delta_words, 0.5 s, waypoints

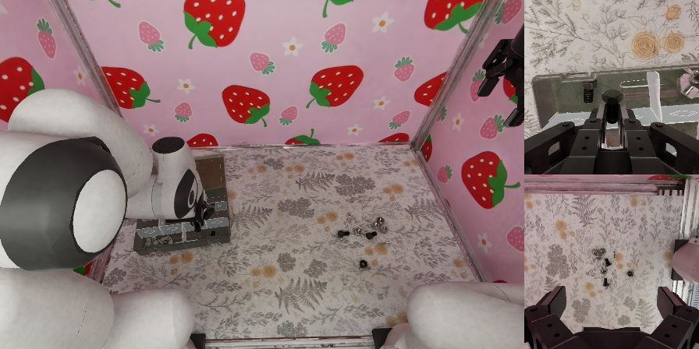R 429 347 445, 0 100 0, 3 0 -100, 85. L -216 766 459, 0 100 0, -100 0 -6, 11. Camera 866, -2 77 64, 100 2 0

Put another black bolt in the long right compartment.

R right 0 tipaway 0 open 1 L left 15 down 51 near 2 tipaway 0 close 11
